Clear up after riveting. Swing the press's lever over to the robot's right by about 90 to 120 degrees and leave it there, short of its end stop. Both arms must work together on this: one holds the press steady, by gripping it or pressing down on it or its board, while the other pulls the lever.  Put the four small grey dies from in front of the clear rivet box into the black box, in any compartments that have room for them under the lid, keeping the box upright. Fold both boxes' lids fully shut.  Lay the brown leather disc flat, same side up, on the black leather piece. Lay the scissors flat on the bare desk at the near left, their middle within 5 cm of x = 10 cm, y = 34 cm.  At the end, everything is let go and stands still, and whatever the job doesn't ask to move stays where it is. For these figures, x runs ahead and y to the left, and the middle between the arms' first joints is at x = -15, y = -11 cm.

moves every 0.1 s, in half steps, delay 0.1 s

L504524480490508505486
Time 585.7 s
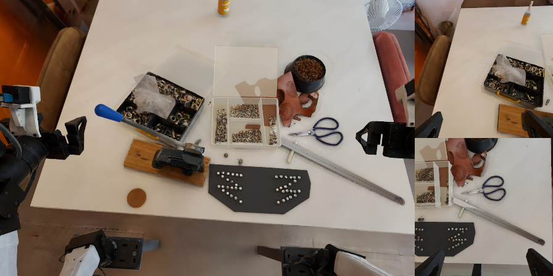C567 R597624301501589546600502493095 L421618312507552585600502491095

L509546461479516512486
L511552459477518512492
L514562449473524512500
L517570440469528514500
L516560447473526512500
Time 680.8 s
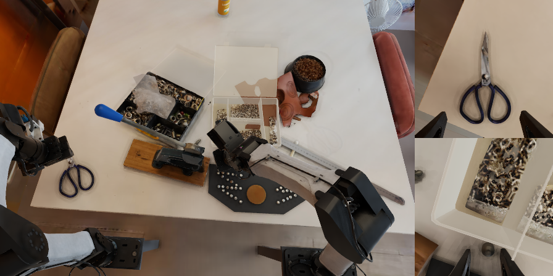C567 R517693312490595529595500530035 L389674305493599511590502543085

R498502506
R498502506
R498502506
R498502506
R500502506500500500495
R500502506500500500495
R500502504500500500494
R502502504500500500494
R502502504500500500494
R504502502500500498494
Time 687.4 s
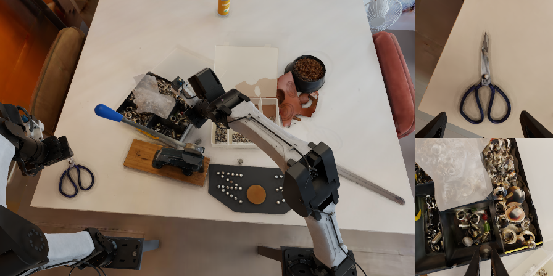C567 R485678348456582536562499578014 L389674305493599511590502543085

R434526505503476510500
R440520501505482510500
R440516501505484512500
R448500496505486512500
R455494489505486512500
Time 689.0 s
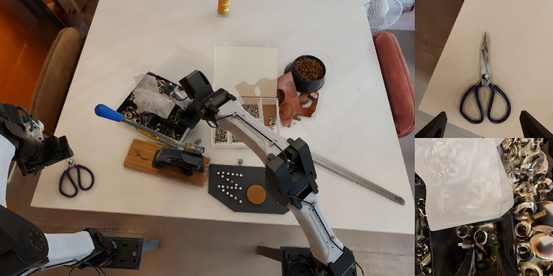C567 R481683347457585530558500581027 L389674305493599511590502543085

R535388465505514512500
R547438454498522506500
R554468446492526503500
R548462450496532506500
R544448452501536510500
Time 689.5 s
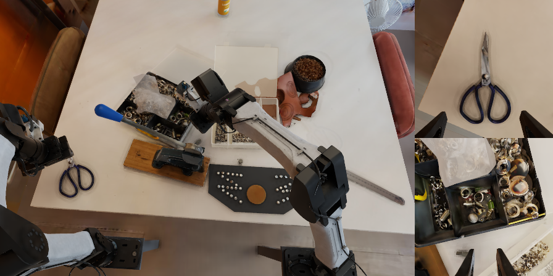C567 R494674338465588531568502573027 L389674305493599511590502543085

R535442459505532512500
R531444459505532512500
R533452457505534512500
R534462453503532510500
R534464447501532510500
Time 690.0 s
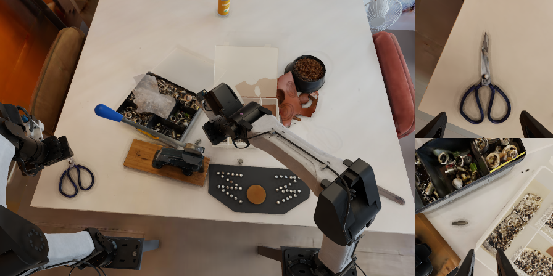C567 R507675328476592532583503556027 L389674305493599511590502543085

R534464445501534510500
R530466446501532508500
R532468443501532508500
R537474439498534506500
R539478437496532506500
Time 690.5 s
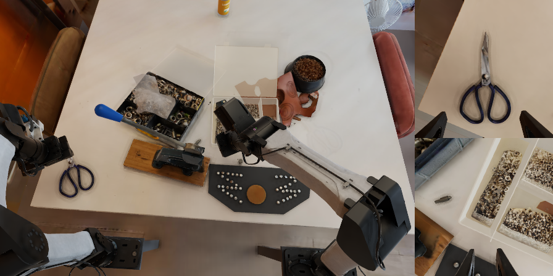C567 R518675318486594532593502536027 L389674305493599511590502543085

R541480437496534504500
R543482434496534504500
R541484437496532502500
R541488435494534502500
R535490439494534502500
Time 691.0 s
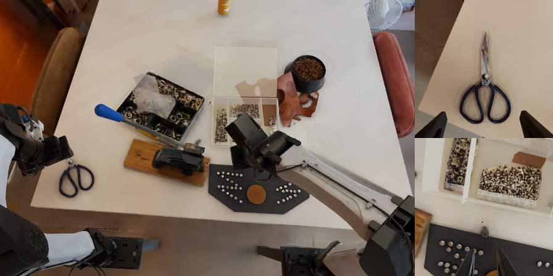C567 R531677306497596528599500511027 L389674305493599511590502543085

R532492441494532502500
R505496456498522504507
R484498469500514506507
R468500478502506506500
R469502482502504506500
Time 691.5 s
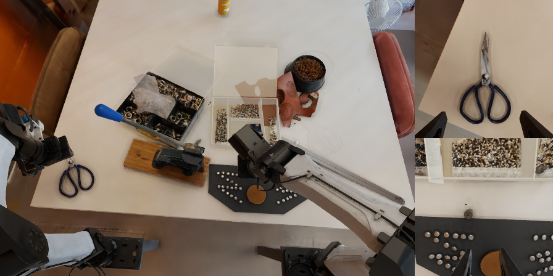C567 R534678299503597524600498497033 L389674305493599511590502543085

R473506486502502506500
R473506490502502506500
R473506490502500506500
R471506490
R471504490502500506500
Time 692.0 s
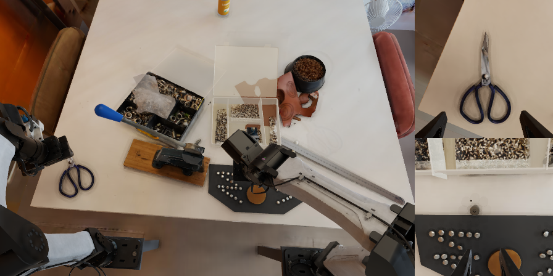C567 R531681297504597523600498494034 L389674305493599511590502543085

R475500494504500506500
R480496496504498506500
R482492497504498506500
R484492497504496506500
R484492495504496506500
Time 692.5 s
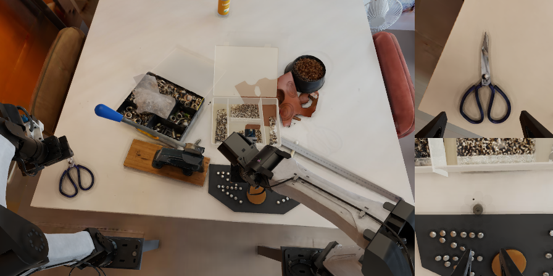C567 R530681297504597524600497493034 L389674305493599511590502543085

R482492495504496506500
R482492495504496506500
R484492495502496506500
R484492495502496506500
R484492495502496506500
R484492495502496506500
R484492495502496506500
R484492495502496506500
R484492497502496506500
R488492499502498506500
R492494499
R494494498
R494494498
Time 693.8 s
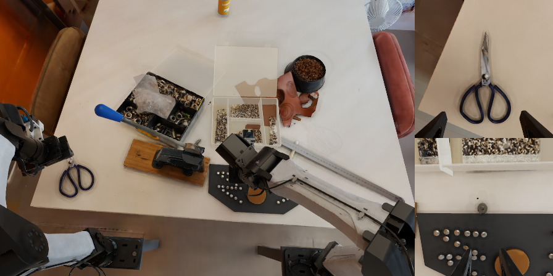C567 R529681296503597524600498494034 L389674305493599511590502543085

R494494498
R496494498
R496494498
R496494498
R496494498
R496494498
R496494498
R497512518
R499526536
R501536544
R503544544
R501538540
